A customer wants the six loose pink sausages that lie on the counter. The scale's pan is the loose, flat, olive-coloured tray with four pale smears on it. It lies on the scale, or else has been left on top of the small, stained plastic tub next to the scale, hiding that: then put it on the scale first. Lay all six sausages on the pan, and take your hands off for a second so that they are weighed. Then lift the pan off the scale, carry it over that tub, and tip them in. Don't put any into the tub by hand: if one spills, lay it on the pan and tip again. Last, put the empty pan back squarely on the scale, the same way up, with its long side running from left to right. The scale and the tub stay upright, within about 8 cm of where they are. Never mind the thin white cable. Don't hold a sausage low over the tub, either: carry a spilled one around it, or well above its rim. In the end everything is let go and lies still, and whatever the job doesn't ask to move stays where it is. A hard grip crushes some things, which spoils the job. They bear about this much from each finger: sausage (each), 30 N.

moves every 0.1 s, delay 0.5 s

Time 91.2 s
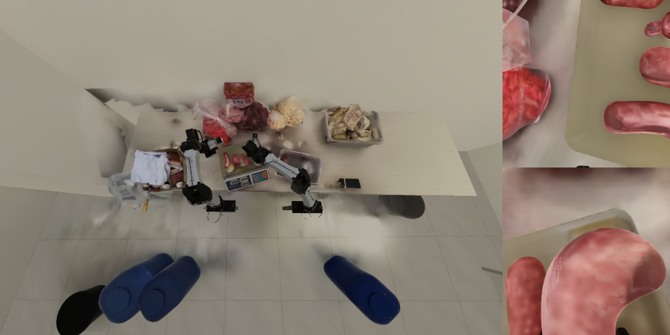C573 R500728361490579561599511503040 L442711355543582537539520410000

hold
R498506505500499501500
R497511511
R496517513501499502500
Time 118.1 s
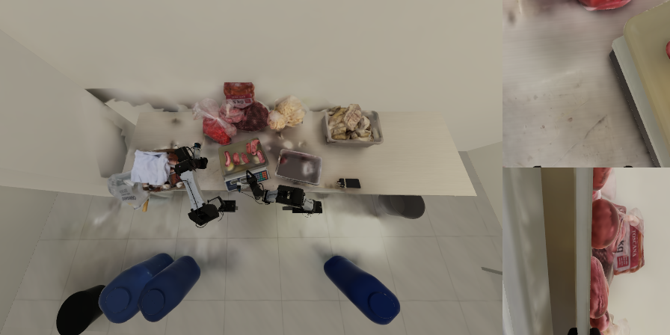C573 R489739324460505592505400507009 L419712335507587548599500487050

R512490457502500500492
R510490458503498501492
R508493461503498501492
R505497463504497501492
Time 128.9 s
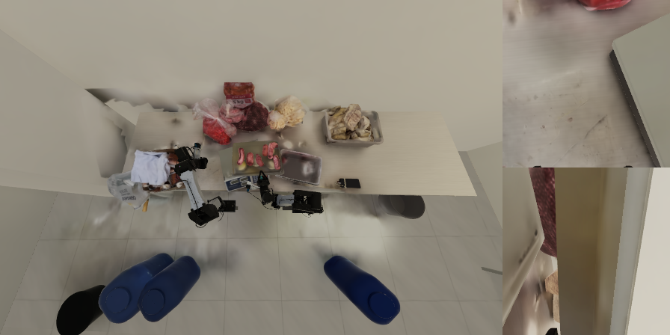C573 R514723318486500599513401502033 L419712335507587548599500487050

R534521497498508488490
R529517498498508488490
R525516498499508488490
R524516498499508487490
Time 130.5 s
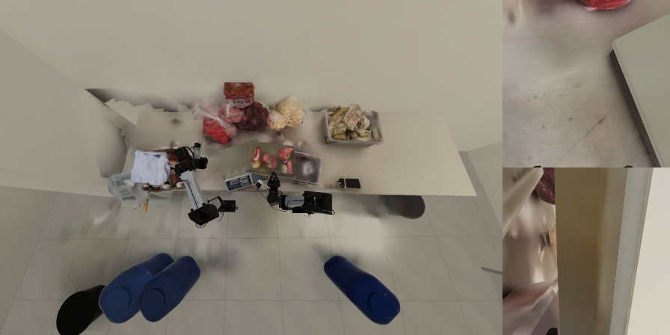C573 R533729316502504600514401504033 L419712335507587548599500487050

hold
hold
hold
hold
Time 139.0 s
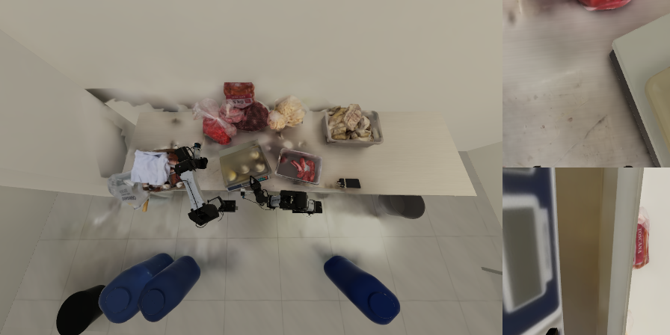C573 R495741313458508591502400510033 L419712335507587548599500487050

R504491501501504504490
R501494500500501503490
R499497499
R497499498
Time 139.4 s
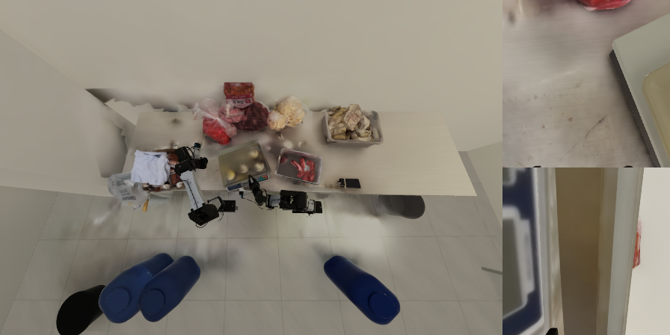C573 R494738314460506592500400506033 L419712335507587548599500487050

R497499498
R497499498
R498499499
hold
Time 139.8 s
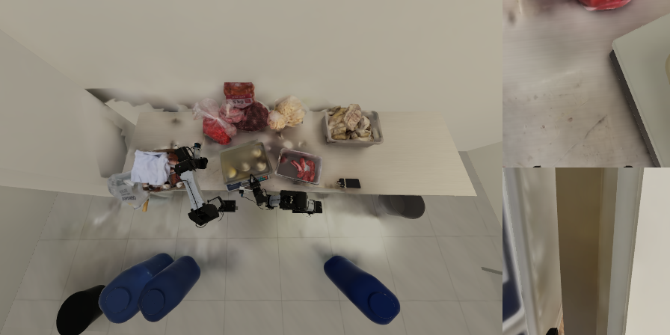C573 R496736315466503594503400504033 L419712335507587548599500487050

hold
hold
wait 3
R501502501
R501502501
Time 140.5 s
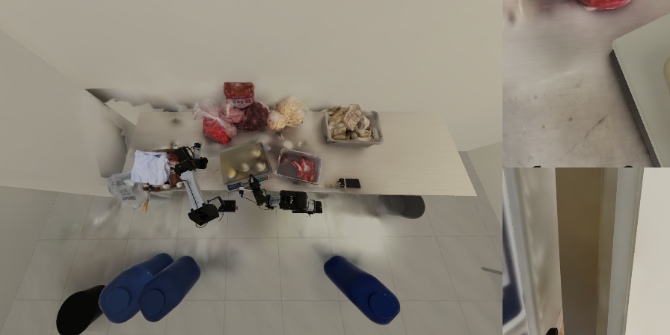C573 R495736314464503593504400504033 L419712335507587548599500487050

R501502501
hold
hold
R499505500500499500490
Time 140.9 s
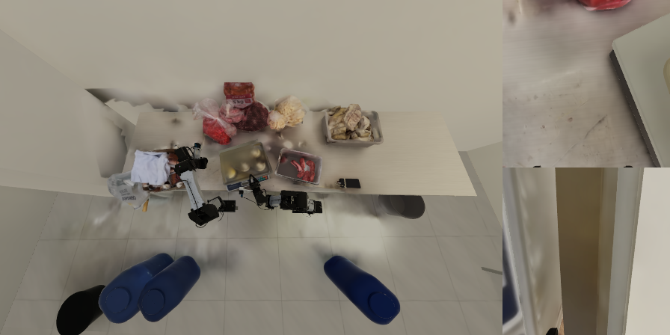C573 R495735314464503593504400504033 L419712335507587548599500487050

R496508499501498501490
R495512498501498502490
R495517498501498502490
R496522499
R497524499
R497522499500499499490
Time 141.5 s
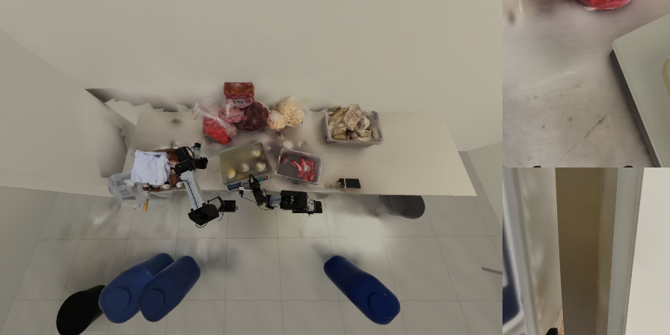C573 R495735314464503593504400504033 L419712335507587548599500487050

R497521499
R497515499
R497513499
R497511499501499498538
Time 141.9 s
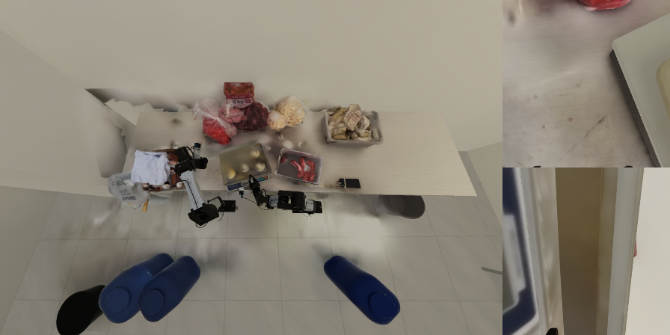C573 R494739314463502593505400504033 L419712335507587548599500487050

R497511499501499498538
R498512499501499497532
R501526499499499489500
R502528499499499488500
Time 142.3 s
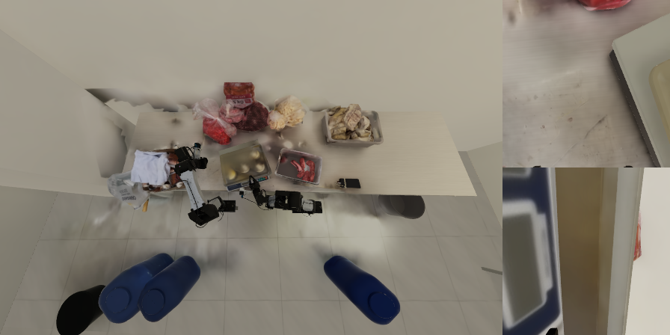C573 R494742314462502593505400505033 L419712335507587548599500487050

R502527499499499488500
R502524499499499489500
R504521492499501489500
R505521485498502488500
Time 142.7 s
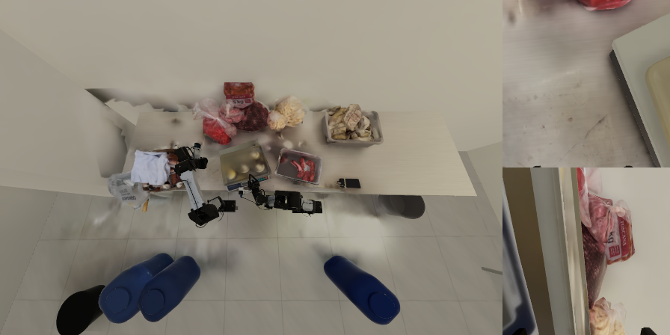C573 R493738314462497593515401503069 L419712335507587548599500487050

R506519477498503488500
R508516473498504489500
R507508474498504493500
R506500477499503498500
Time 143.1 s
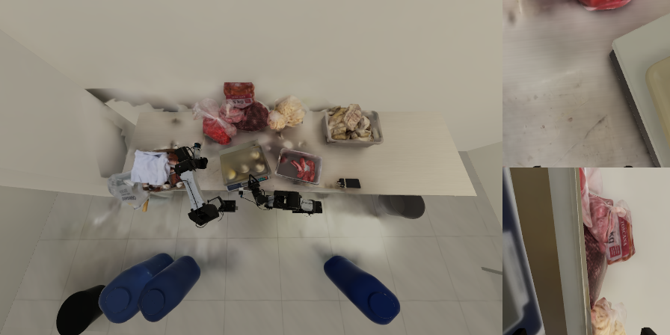C573 R493739314462497593515401503069 L419712335507587548599500487050

R506496486499503500460
R506493494499503502460
R507493501499504502460
R506492502499504503469
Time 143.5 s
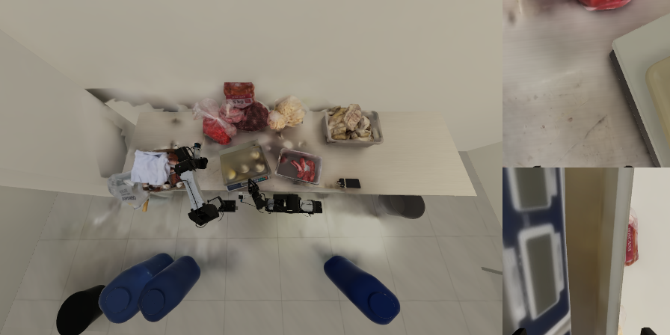C573 R492743306461502592505400504069 L419712335507587548599500487050

R506491502500503503479
R505490502500503504500
R504490501500503504500
R503490501500502504500
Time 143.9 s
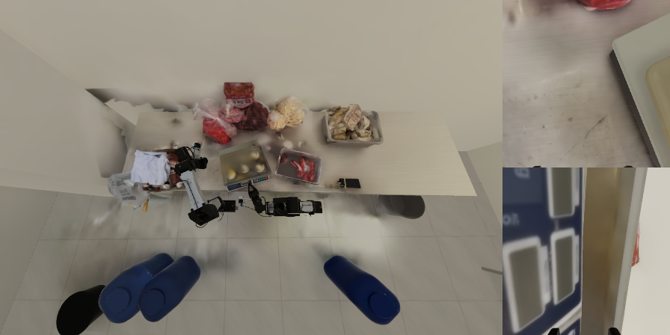C573 R492745301460503592501400504026 L419712335507587548599500487050

R501491500500501503500
R500495500
hold
hold
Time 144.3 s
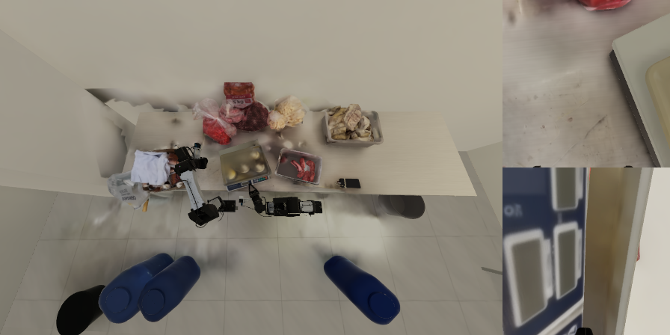C573 R493745302462503592501400504000 L419712335507587548599500487050

hold
R497501504
R495501508499498499500
R493500514499497499500
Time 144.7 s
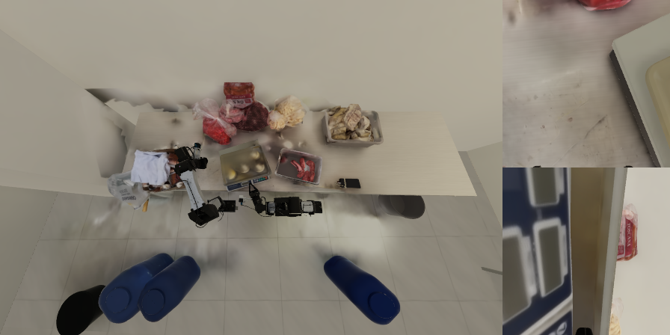C573 R494743302463502593504400504000 L419712335507587548599500487050

R490499518499496499500
R489499522499497499500
R488498522499497499500
R486498522499496499500
R486498522499496499500
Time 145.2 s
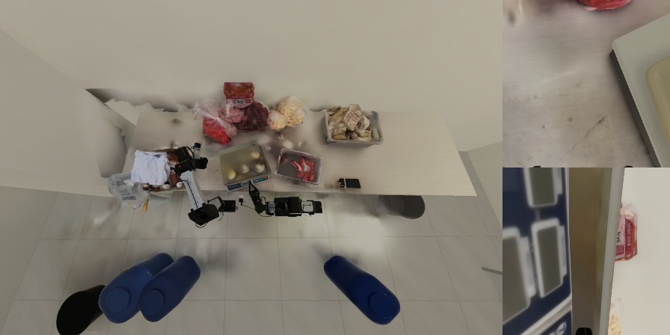C573 R494742302463502593504400504000 L419712335507587548599500487050

R487498528500497499500
R488498532
R491497532500500500500
R493499530500501499500
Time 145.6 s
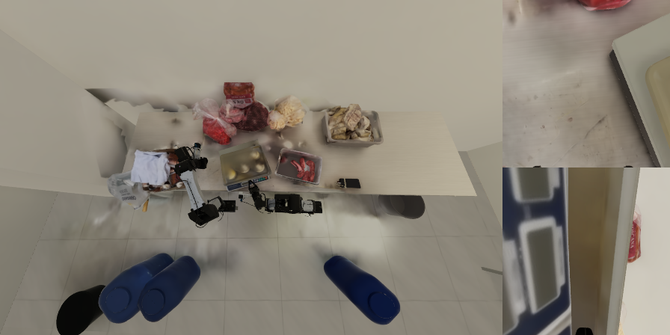C573 R493743308462503593504400505000 L419712335507587548599500487050

R495501523
R497503517
R497503513
R498503512
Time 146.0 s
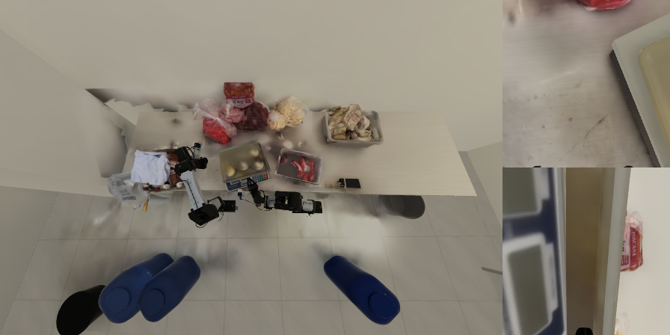C573 R490742313459504591505400506000 L419712335507587548599500487050

R498502512
R498503512
R499503511
R499503507
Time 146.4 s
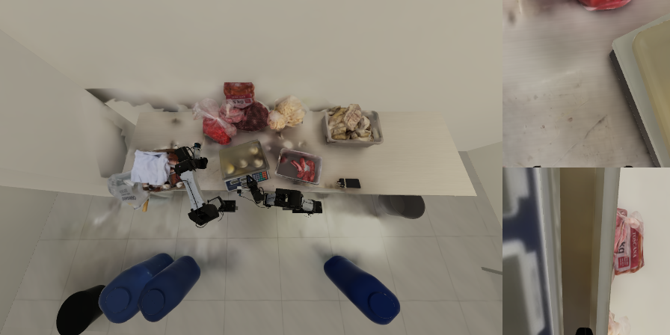C573 R489741317459504591505400506000 L419712335507587548599500487050

R499503502
R499503500
R500502500
R500502499
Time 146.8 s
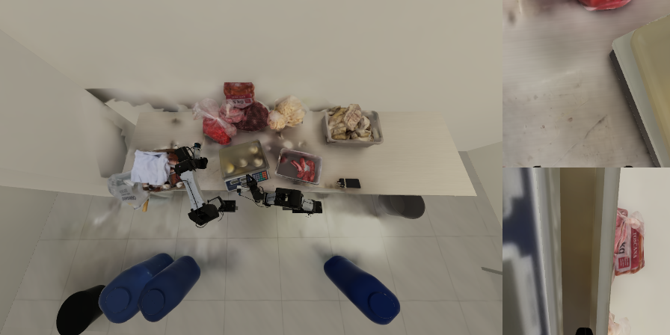C573 R489741319459504591504400506000 L419712335507587548599500487050

hold
hold
R504500490500501500514
R508499480499502499508
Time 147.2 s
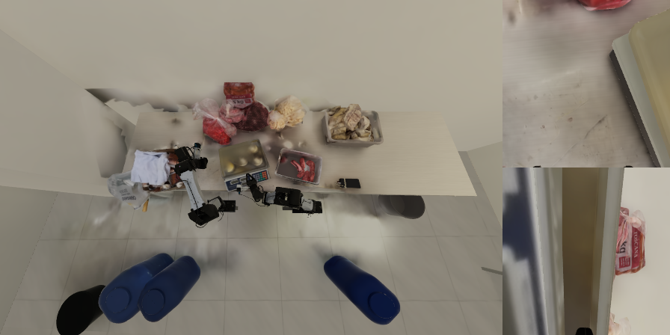C573 R489742320460504592504400506000 L419712335507587548599500487050

R515499468497503495525
R520497459496503492518
R522482453495501493540
R524476453495500492538
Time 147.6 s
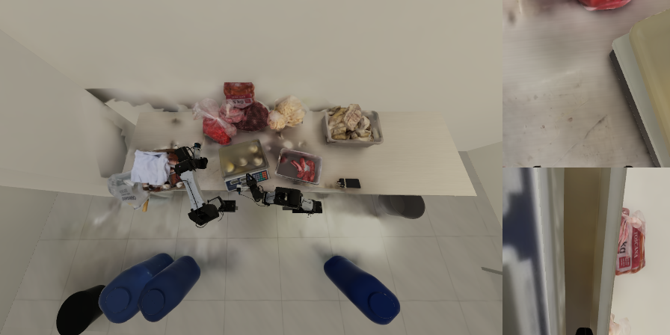C573 R489742320460504592503400506001 L419712335507587548599500487050

R521462459495499498540
R518454463496498504535
R514471473497498502523
R512492483498499499508
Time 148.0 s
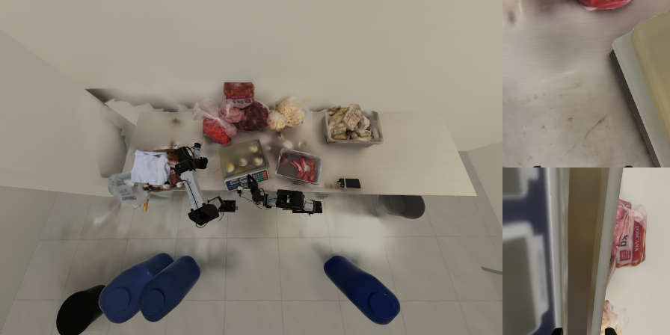C573 R492741314463508593499400508033 L419712335507587548599500487050

R509508491499500496500
R508509492500500496500
R507507492
R506506492
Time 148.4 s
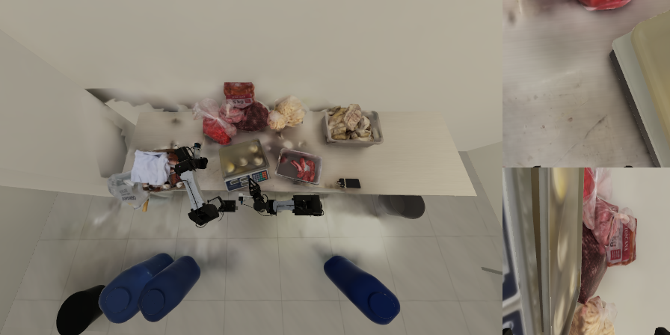C573 R495726302460510591503401512090 L419712335507587548599500487050

R505505493
R503502495
R502499497
R501497499
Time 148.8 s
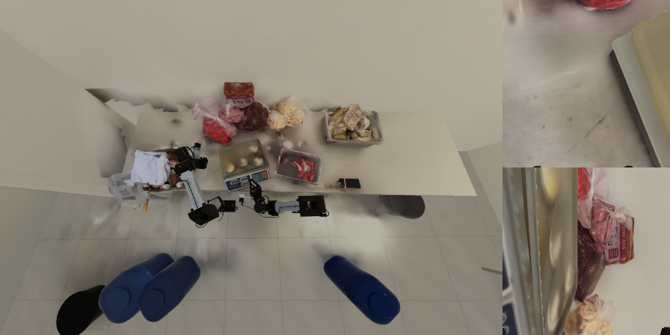C573 R496724301461510591502401512093 L419712335507587548599500487050

R500497500
R500497500
R500497500
R500497500
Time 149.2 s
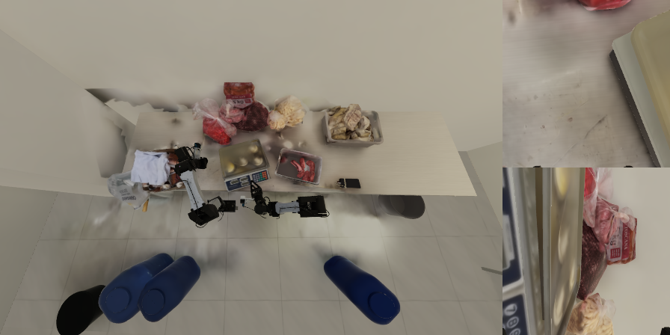C573 R497727299460512591500401512093 L419712335507587548599500487050

R500498500
hold
hold
hold
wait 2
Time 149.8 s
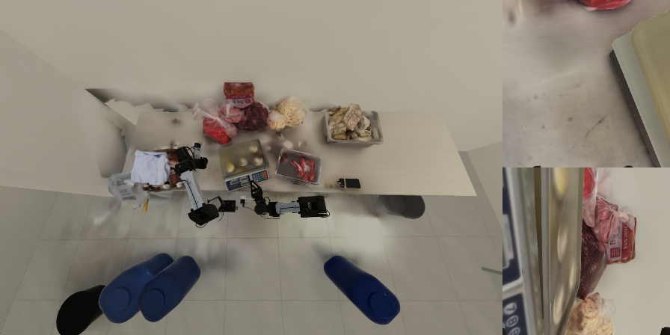C573 R497726299460511591500401512093 L419712335507587548599500487050

hold
hold
hold
hold
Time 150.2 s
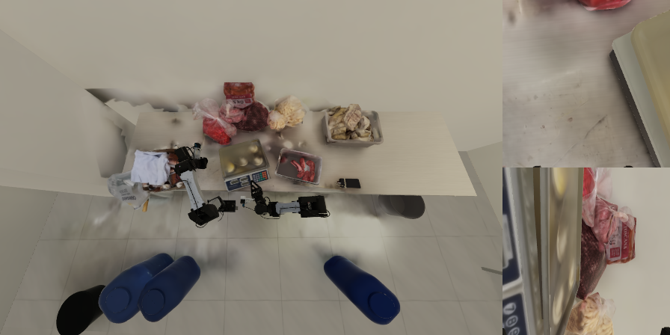C573 R497726299460511591500401512093 L419712335507587548599500487050

hold
hold
hold
hold
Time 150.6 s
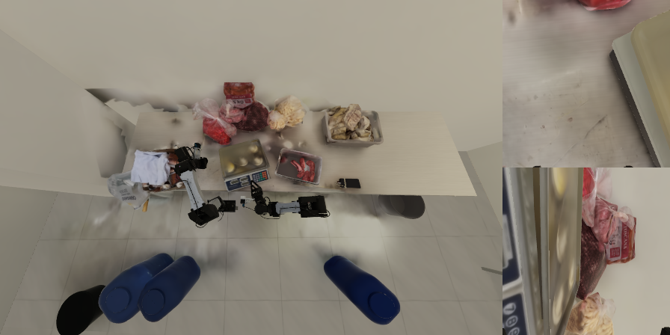C573 R497726299460511591501401512093 L419712335507587548599500487050

done
